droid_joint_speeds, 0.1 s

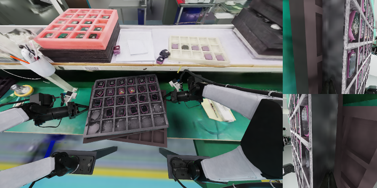R joints -3 109 64 -37 -56 -1, 353 -177 90, 13 83 -54, 11 -56 -82, 0. L joints 26 86 40 -36 56 2, 275 279 93, 43 -71 -56, 12 -57 81, 0. Camera 119 -53 567, 48 3 -88, 3 -100 -1

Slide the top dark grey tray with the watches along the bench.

[0.06, 0.07, 0.10, -0.08, -0.01, -0.03, 1.00, 0.09, -0.09, -0.10, 0.05, 0.03, -0.02, 1.00]
